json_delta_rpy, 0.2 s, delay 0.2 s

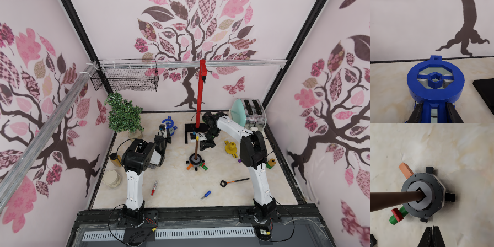R 341 -43 97, -28 43 -86, 96 13 -25, 0. L 495 183 93, 98 -12 -13, -12 -99 -1, 24. Camera -127 63 894, 65 -1 -76, -3 -100 -1

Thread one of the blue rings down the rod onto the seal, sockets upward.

{"right": {"position": {"x": 27.1, "y": -0.9, "z": 26.5}, "rotation": {"roll": 7.6, "pitch": -7.8, "yaw": -0.5}, "grip": 0.45}, "left": {"position": {"x": 0.1, "y": -6.7, "z": 9.4}, "rotation": {"roll": -3.3, "pitch": 1.5, "yaw": -2.0}, "grip": 0.00}}
